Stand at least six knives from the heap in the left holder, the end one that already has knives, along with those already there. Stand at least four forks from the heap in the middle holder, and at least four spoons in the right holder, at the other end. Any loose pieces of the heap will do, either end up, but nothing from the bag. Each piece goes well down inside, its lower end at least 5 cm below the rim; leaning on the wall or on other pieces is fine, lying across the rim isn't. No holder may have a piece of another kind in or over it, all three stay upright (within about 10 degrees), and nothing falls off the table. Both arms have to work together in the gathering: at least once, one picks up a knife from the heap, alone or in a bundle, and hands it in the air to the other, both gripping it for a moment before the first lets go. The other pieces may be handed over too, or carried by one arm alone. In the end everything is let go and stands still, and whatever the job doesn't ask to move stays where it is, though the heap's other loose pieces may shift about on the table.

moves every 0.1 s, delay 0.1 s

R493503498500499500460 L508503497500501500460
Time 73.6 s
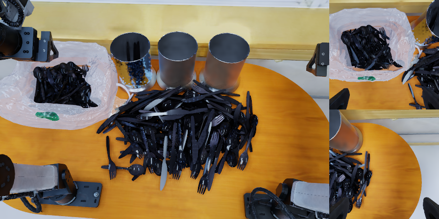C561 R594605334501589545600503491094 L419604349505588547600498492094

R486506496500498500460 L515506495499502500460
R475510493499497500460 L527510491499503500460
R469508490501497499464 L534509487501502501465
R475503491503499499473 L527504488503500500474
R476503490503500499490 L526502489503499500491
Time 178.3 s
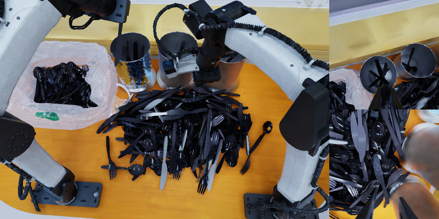C561 R520642352488599510485488598032 L472594378524570567594499467011

R501522489491488488500 L508490536515507496491
R502519489491489489500 L508493533513506497491
R503518489491490490500 L506497531511505497491
R505516489491492491500 L506497527509504498491
R506515489491493492500 L506500525508503498491
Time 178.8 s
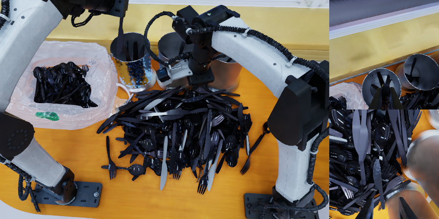C561 R518645352493599508475491596032 L472594383528564572593499464011

R505515489491493492500 L506502525507503498491
R504516488491493491500 L505505526507503499491
R504516488491493491500 L504506526506503499491
R504517488491493491500 L504507526506503499491
R506515488491494492500 L505506525506503499491
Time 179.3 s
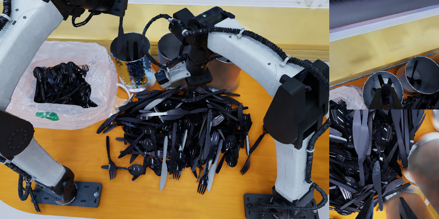C561 R517647352495600507471491595032 L471594385529562572593499463011

R507513488491495492500 L506506523505503499491
R507512488491496493500 L506505522505503499491
R507512488491496493500 L506504521505502499491
R507512488491496493500 L505503521505502500491
R507512488491496493500 L505504521505502500491
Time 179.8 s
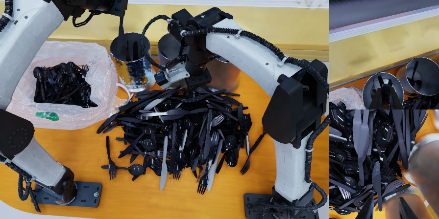C561 R517648352496600506469493595032 L472596387530562572593499463011

R507511488492497494500 L505503518505502500491
R507507489494498495500 L504498513505502499491
R506502492496499497500 L504492508505501498491
R504500495497499498500 L502490505505501498491
R502500497 L501494503
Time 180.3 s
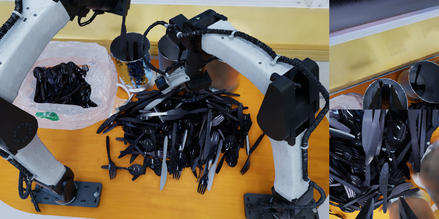C561 R519650349501600500467500594032 L473597391531560574592500461011

L500497501
hold
L499501498
L499501498
L499500498
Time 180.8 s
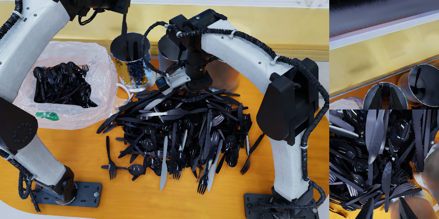C561 R519650349501600499466501594032 L473596392532559575592500461011

L499498498
L499498498
L499498498
L499498498
L499498498
L499499498
L499498498
L499498498
L499499498
L499498498
R499506501 L499510500499499500509
R498512501 L500521501
R498518501 L500533503
R498523501 L501535506
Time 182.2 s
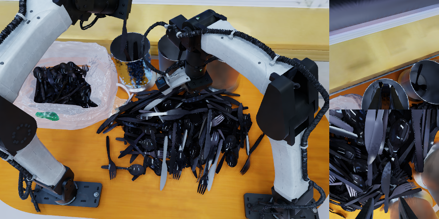C561 R519652349501600499466501594032 L473605390530563571592500461011

R497522501 L501527508505499498500
R496520502 L502522509507499497500
R496520502 L502519509509499496500
R496519502 L503517509509499496500
R497517501 L503516509508499497500
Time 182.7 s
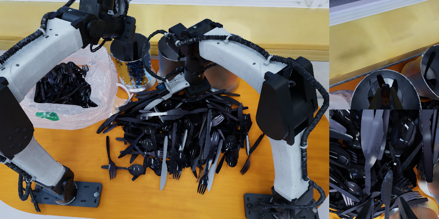C561 R519658349502600498466502594032 L472624390529565570592500461011

R497515501 L503512510508499497500
R497513500 L503510510508499497500
R498511500 L502506509507499497500
R498511500 L502504508506499498500
R498511499 L502503508505499498500
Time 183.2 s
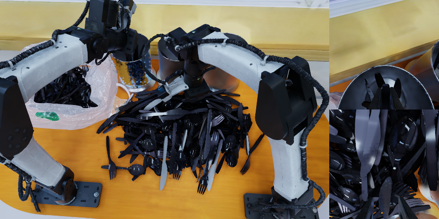C561 R518661350501600499466501594032 L472632391531562572592500461011

R499511499 L502505507504499498500
R499510498 L502507507504499499500
R499509498 L502506506503499499500
R499509499 L501507506
R499510498 L501509506
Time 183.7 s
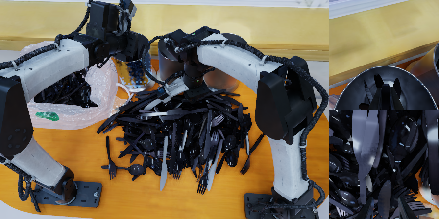C561 R518662350501600499466501594032 L473633391531560573592500461011

R499510498 L501510506
R500510498 L501510506
R499510498 L502508506
R499509498 L501508506
R499507498 L501509505
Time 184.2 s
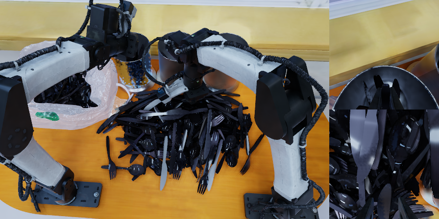C561 R518664350501600499466501594032 L473634391531559574592500461011

R499506498 L501509505
R499506498 L501508505
R500506498 L501508505
R499505498 L501509504
R500503499500501500468 L500508503499499500516
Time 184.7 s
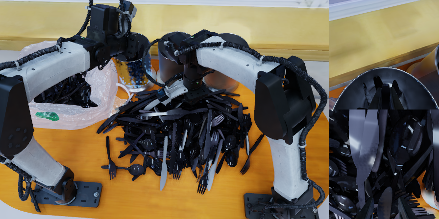C561 R518665349501600499466501594032 L473635392532558575592500461011

R499501500501501500468 L500506502499499500516
R500500500500501500485 L500501501500499500510
R500500500500501500485
R500499500500501500485
hold
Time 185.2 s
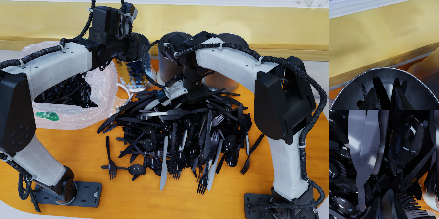C561 R518666349501600499466501594016 L473636392531559574592500461026

hold
hold
hold
hold
R500494500 L499493499
R500488500 L499486497
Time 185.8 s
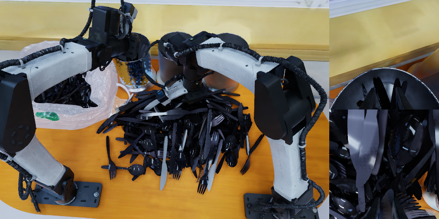C561 R518666349501600499467501594016 L473636392531559575592500461026

R499477501501502503490 L499475489498499500500
R498466501502505506490 L499463481496497499500
R496459502502509511490 L497457473493493498500
R495452501503511516490 L498453465492490496500
R492442503505514520490 L496462459489488496500
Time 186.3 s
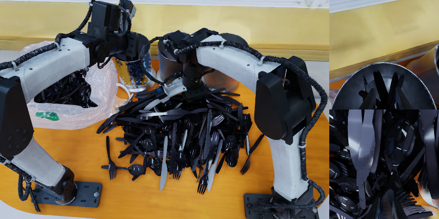C561 R516662349497600499472500596016 L473630388528564572594497466026

R492436506507516523490 L493475455485486496500
R491436507507518525490 L490485454483485497500
R488439509507518526490 L489488453482484497500
R486442510507518527490 L489489452483484497500
R485444510507518527490 L489488451484483497500
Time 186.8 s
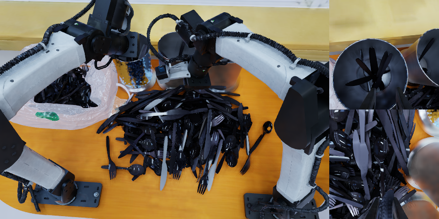C561 R514644351475596508493490599016 L473627374519576562598488484026

R485444511508518527490 L488490451484483497500
R484443512508518527490 L488491451484483497500
R484441514509518527490 L487494452484483497500
R484440516509518528490 L487495451484483497500
R483439516510519528490 L487497452484483497500
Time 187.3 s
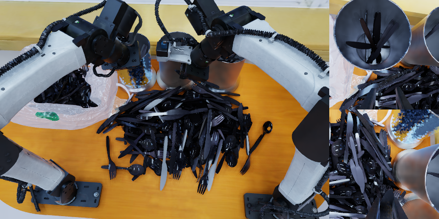C561 R508631353456587521518486597016 L472629359512587549599484505026

R483437517510519528490 L487497452485483497500
R482435518511518529490 L487498453484484497500
R481434517512518529490 L488499452484484497500
R480434517512517529490 L489503451483484497500
R479432517513517529490 L490506449482485496500
